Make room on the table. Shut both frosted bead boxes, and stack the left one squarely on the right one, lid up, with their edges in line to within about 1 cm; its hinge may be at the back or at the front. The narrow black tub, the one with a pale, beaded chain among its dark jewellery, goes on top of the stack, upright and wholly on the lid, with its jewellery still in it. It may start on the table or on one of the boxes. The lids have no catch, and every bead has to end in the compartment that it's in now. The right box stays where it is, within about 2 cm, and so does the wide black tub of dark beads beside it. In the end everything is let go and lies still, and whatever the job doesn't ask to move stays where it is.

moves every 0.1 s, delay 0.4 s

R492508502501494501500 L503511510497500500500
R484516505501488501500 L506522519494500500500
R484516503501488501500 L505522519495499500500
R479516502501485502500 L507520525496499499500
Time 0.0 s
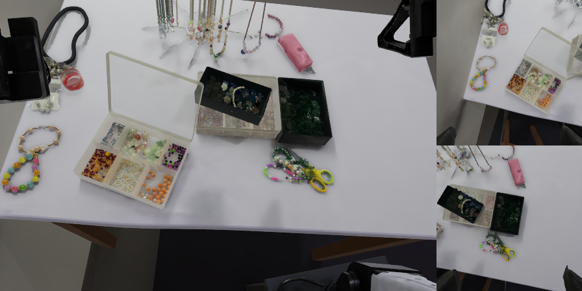C565 R566562316496586550599496515092 L453566298490588546598501519092

R476515504503483502500 L509513530
R473518505503481503500 L511514538499499498500
R478513502502485503500 L509507529
R479515502501485503500 L509506529501498498500
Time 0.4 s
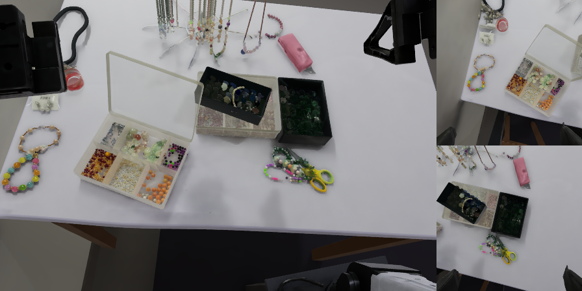C565 R563568319492586550598496522092 L453573303489591540598503520092

R477519505501483503500 L510506531502498498500
R474525507500481503500 L511512537501498498500
R477522505499484503500 L509511530500499498500
R477522505499484503500 L509511530499499498500
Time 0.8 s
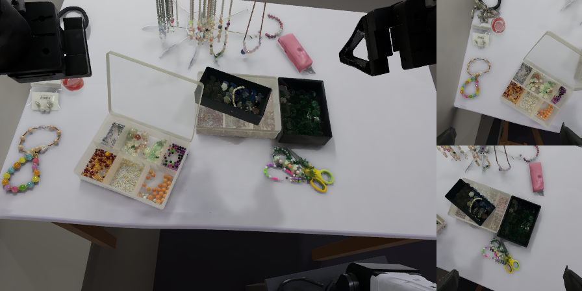C565 R558573321484585550594498534092 L455581312489593535598503521092

R476521505501483503500 L510510534500499497500
R474523506501481503500 L511514539500498497500
R477520503500483503500 L510512531
R477520503500483503500 L510513531499498498500
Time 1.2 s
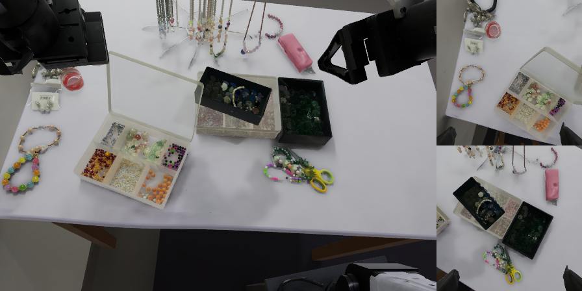C565 R553580324476585547588499547092 L457588321489595531597504522092

R475520504501482503500 L511512533499499498500
R473524505501480504500 L512517537498499498500
R477520501500484503500 L510515527
R477520501500483503500 L510517525499499498500
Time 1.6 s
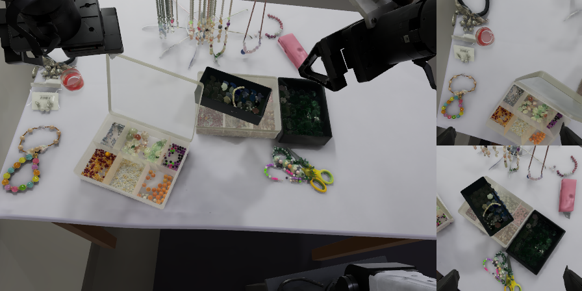C565 R548586327468584545581499559092 L458595331490596527597503524092

R474521503501481504500 L511518526500499498500
R472525505501480504500 L511522528
R468530505501477504500 L509527518
R465531506502475505500 L508526509503500499500
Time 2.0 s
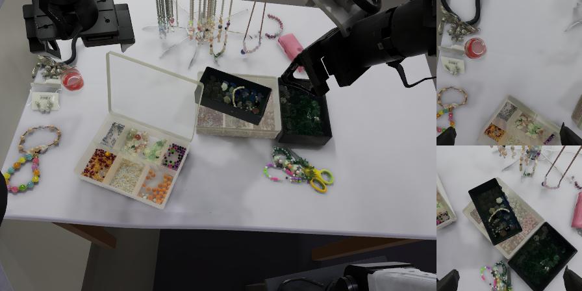C565 R542592330461583541572500570092 L459603340490597522597504525092

R472523502501479504500 L506517500
R472523504502478505500 L498505482501499499500
R470521509505477505500 L490489474504499499500
R474516507505481505500 L490482477504500500500
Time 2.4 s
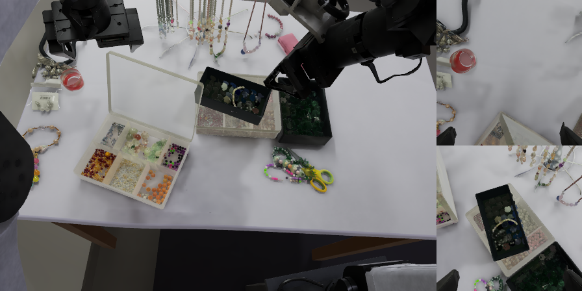C565 R535600335452581534557499582092 L461613347491597522596503526092

R480519503504487504500 L490482477
R485519502505493504500 L489484479
R487527497501496503500 L487484478
R490526491497497502500 L488481481504500500500
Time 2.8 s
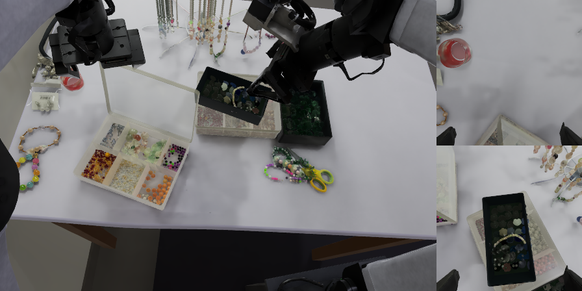C565 R528610337445580524541501591092 L460617339492597521596503527092

R492515491497497502500 L489482485504501500500
R493506493498497502500 L491484487504501500500
R493504494498498502500 L492485489504501500500
R493504494498498502500 L494487494504501500500
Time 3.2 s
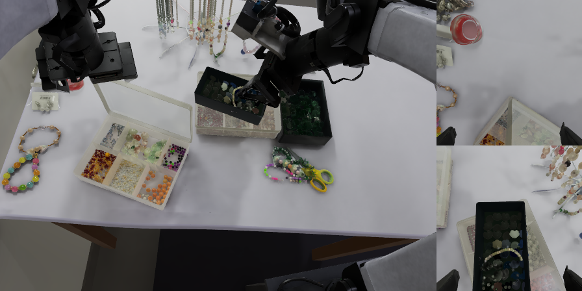C565 R526615340443577527538495592092 L458616331491598520596503527092

R493504494498498502500 L495487496504501500500
R494503495498498502500 L495488496504501500500
R496502497 L494489494503501500500
R498501498 L494488494504501500500
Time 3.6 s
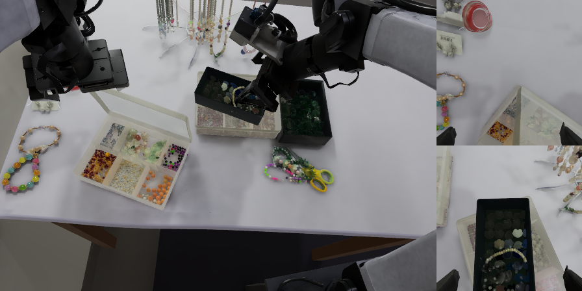C565 R525616339443578527538496593092 L456614327491598520596503527092

L494488493504501500500
L495488496504501500500
L496488499504501500500
L497489502504501500500
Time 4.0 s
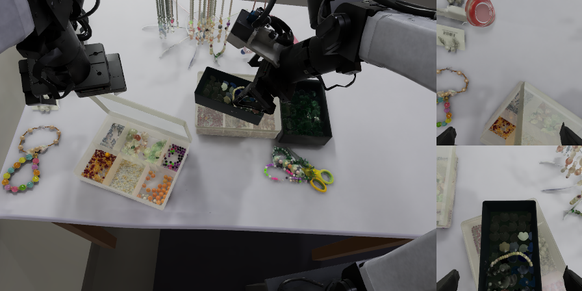C565 R524616338441577525536497593092 L455614324491598519596504527092

L497490501503501500500
L497490502504500499500
L497490502504500499500
L498491501503500500500
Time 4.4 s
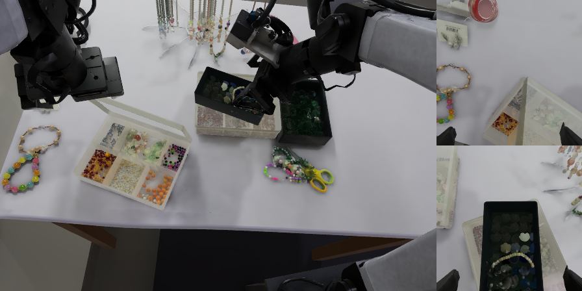C565 R524616338441577525536498593092 L455613323491598520596504527092

L499494501
L500498501
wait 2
R496512503 L498492506
R492524505500499500500 L495484511498500500500
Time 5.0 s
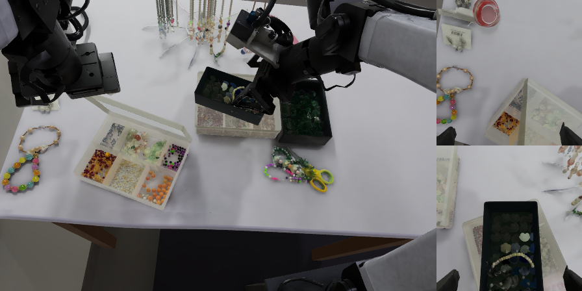C565 R524616338441577525536498593092 L454611323491597522596503527092

R491529504 L493470510502501500500
R493527502 L492466507505502500500
R494518503 L493470500504503500500
R496513504 L494474488505506500460
R497512503 L495478479506509500460
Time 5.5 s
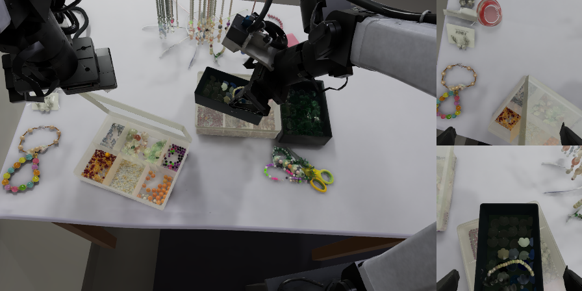C565 R521622339440577524535498594092 L453605325491597523596503527092

R499509503 L503489467507513501460
R500505502 L509500463507517501469
R501502503 L519513465506519501480
R502501503 L527521470506519500495
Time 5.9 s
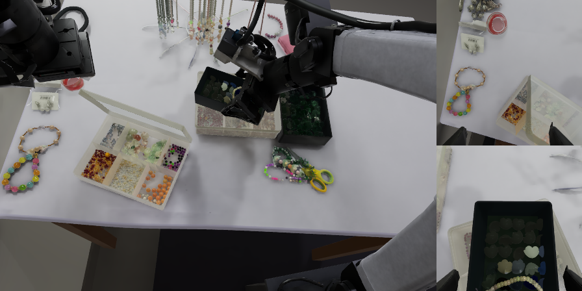C565 R519628340440576523534498594092 L450598321492596527597502523053

R502501503 L524519480503515500500
R502501503 L526522482502514499500
R502501503 L528524484504514499500
R502501502 L526522483503512499500
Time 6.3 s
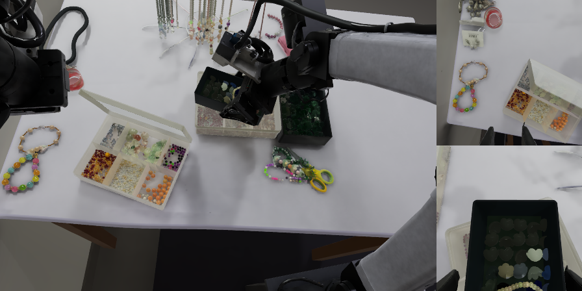C565 R519629339440577523534499594092 L453598310495592539600502508023

R501501502 L528522481503513500500
L530524482505514500500
L525522483503512500500
R500499501500500500470 L524525482502511500500
